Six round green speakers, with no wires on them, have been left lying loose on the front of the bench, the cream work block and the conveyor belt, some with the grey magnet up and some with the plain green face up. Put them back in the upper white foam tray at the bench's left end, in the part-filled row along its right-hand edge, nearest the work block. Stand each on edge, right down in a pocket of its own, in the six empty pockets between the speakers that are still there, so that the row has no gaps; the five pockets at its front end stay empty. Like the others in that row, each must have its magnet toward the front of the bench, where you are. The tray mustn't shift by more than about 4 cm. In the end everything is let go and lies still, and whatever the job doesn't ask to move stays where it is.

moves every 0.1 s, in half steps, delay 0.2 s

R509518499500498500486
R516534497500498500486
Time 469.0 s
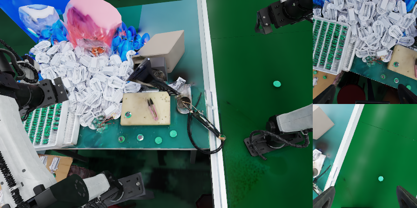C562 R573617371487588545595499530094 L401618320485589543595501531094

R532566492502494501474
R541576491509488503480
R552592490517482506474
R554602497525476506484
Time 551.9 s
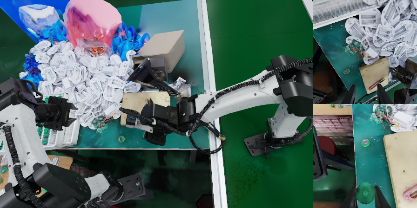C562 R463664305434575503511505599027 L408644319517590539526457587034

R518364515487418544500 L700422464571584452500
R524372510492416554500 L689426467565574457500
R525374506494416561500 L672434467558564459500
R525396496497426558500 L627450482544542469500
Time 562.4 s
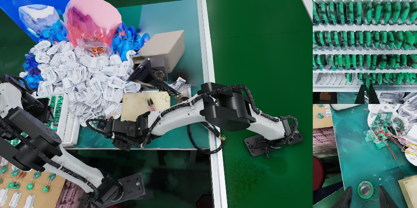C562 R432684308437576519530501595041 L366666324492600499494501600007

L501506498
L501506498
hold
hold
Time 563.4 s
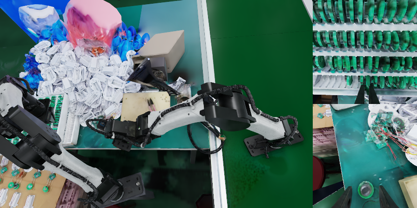C562 R432684307437576519530501595041 L366668323494600497494503600007

R498502499 L501492515510502501500
R499508497501500496500 L502496518511502499500
R499514497 L503500522511502498500
R501520498500500494500 L503504522511502498500
R502526501500500494500 L502506520510502497500
R500522500500500494500 L502508520510502497500
R500518500 L502510520508502496500
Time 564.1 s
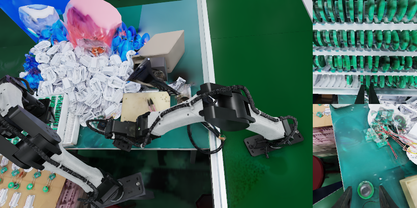C562 R432685307438576519530501595041 L366668323494600497494503600007

R498512499 L500510519508502496500
R498508499 L500510519508502496500
R499506497 L501510515507502498500
R499506497 L500510513504502499500
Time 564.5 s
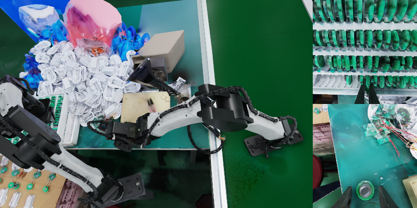C562 R433687307439577519530500595041 L366668323495600497494503600007

R499506497 L500510506502502501500
R498506499 L497510501499502502500
R498506499 L499510504
L499510504
R496496499 L499510504
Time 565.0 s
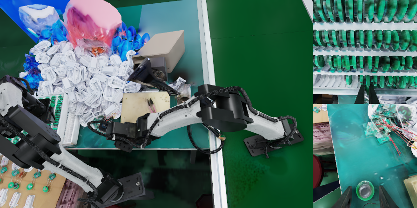C562 R433688307440577519530500595041 L366668324495600497494503600007

R498494499 L499510504
L499510504
L499510504
L499510504
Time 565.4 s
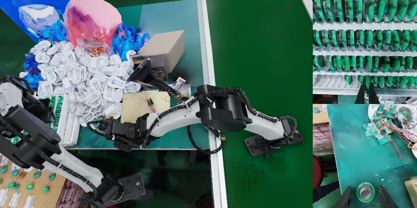C562 R432688307439577519530500595041 L366668323495600497494503600007

L497510501
L497510501
L500510500
L500508500
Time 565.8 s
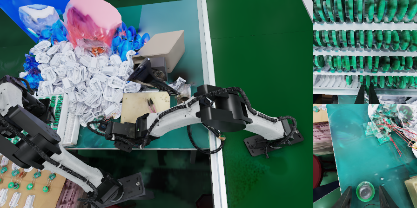C562 R433688307440578519530500595041 L366668324495600497494503600007

L500508500
L501506498
L500506500
L500498500502500501500
L500490500503500503500
L500490506506500502500
L501490511510500501500
L501490511510500501500
L501490511510500501500
L500490506506500502500
L499490502503500503500
L499490502
L499490502
L499490502
L499490502
L499490502
L499490502
L497490501
L497490501
L499482502505500504500
L499474502508500507500
L499470502508500507500
L499468502508500507500
L499472502509500505500
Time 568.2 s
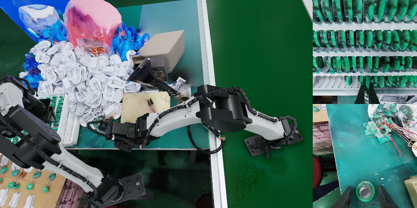C562 R433688307440578519530500595041 L367668324494600497494503600007

L499476504507500504500
L499478504507500504500
L499480504507500504500
L499480504507500504500
L499480504507500504500
L499480504507500504500
L499480504507500504500
L499480502505500504500
L501482504506500502500
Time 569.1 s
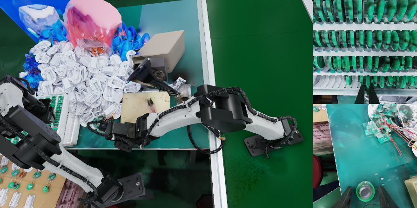C562 R433688307440578519530500595041 L366668324494600497494503600007

L501484504
L501484503
L501484503
L501486503
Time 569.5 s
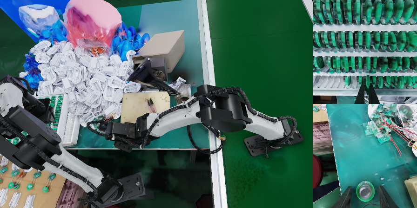C562 R433688307440578519530500595041 L366668324493600498494502600007

L501494503
hold
hold
hold
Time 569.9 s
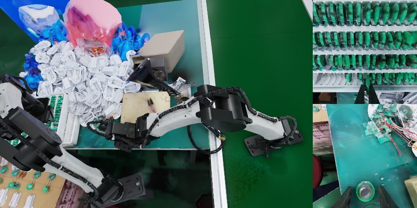C562 R433688307440578519530500595041 L366666324491600500494500600007

L500498500
L501496498
L501498496
L504500495
L504500495
L504500495
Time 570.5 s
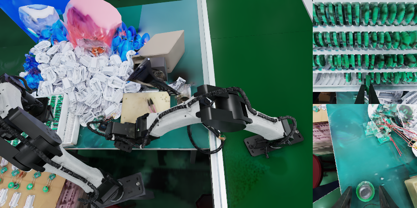C562 R433688307440578519530500595041 L366665324491600500494499600007

L504500495
L504500495
L504500495
L504500495
L504500495
L504500495
L503500497
L503500497
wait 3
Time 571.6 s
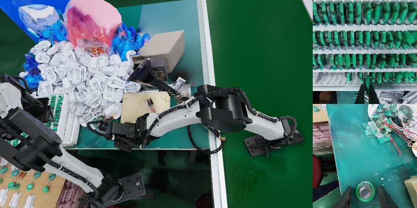C562 R433688307440578519530500595041 L366665324492600500494500600007

hold
L501500498
L501500498497500501500
L501500498
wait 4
L500506500
L501514498496500499500
L499516497
L499516497
L499516497
L501516498
L501516498
L501516498
L496514499
L496512501
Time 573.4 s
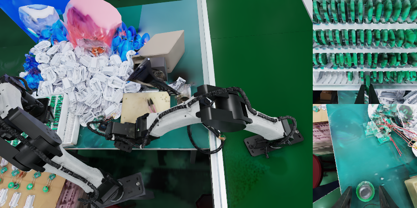C562 R433688307440578519530500595041 L367666323492600499494501600007

L496510501
L495510503
L495510503
L497508503
L497508503
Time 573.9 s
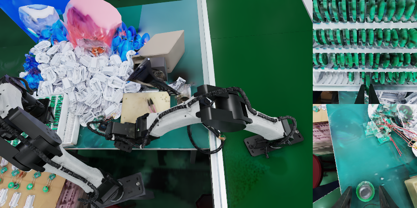C562 R433688307440578519530500595041 L367666323493600498494501600007

L497506503
L496506501
L497506501
L497506501
L499506502
L497496501
L497486501504500501500
L497482503505500504500
L497478508507500504500
L497480508507500504500
L498482506505500504500
L498486506
L499488504504500501500
L497490503
L497492503
L498492506
L498492506
L499492504
L499490504
L499492504
L499492504
L499490504
L499492504
L499486502
L499480502504500506500
L499472502506500506500
L499464502509500510500
L497464501504500506500
L497464501499500504500
L497464503
L497466501
L506476494
L509478492
L508478494
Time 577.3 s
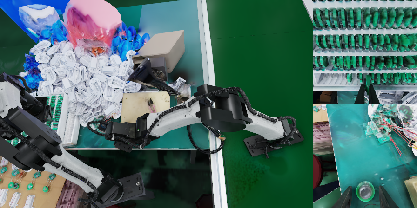C562 R433688307440578519530500595041 L365665324490599499494501600007

L506480496
L505484497
L505490497
L503492499
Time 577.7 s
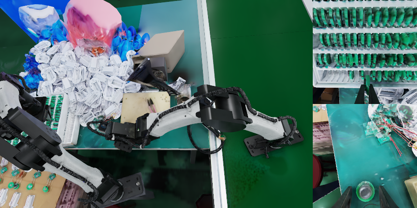C562 R433688307440578519530500595041 L365663323491600498494502600007

L501492503
L499492502
L499492504
L499492502
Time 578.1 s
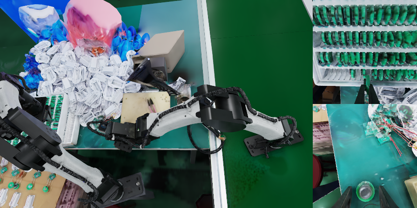C562 R433688307440578519530500595041 L366663323492600497494503600007

L499492502
L499494502
L501494503
L501494503
L499494502
L499496502
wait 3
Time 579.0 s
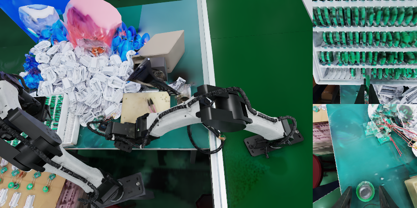C562 R433688307440578519530500595041 L366662323491600498494502600007

L501504503503500499500
L503506505
L503512505
L503520505
L503522505
L503524505
L503522505
L503520505
L503518505
L503516505
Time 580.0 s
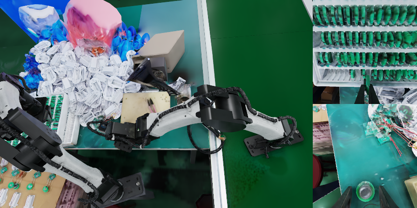C562 R433688307440578519530500595041 L366663323491600497494502600007

L503516505
L503514505
L501512504
L499506504
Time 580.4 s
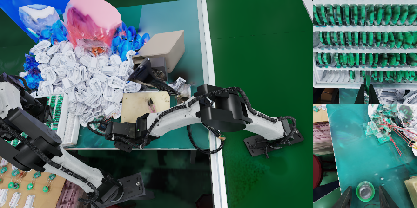C562 R433688307440578519530500595041 L366664323491600498494502600007

L501504503
hold
hold
hold
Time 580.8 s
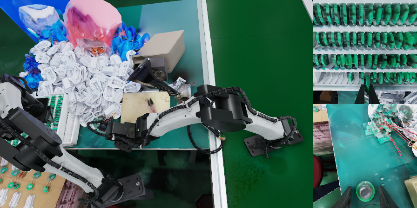C562 R433688307440578519530500595041 L366665323491600498494501600007

hold
L502500501501500498500
L501502503
L502508501501502496500
L502512501499500496500
L500514500
L498512499497500497500
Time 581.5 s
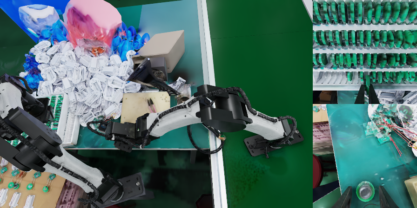C562 R433688307440578519530500595041 L366666324492600499494500600007

L498512499
L496512499
L499512497
L498512499
L498512499
L498512499
L498512499
L498510499
L496502499
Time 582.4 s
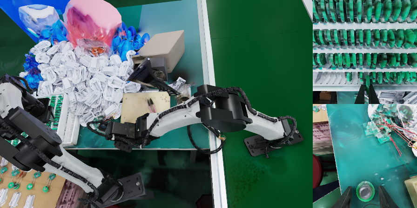C562 R433688307440578519530500595041 L367666324492600499494500600007

L498498499
L498498499
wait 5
L500494506504502499500
L502492513509502499500
L503494516509502499500
L502494518511502498500
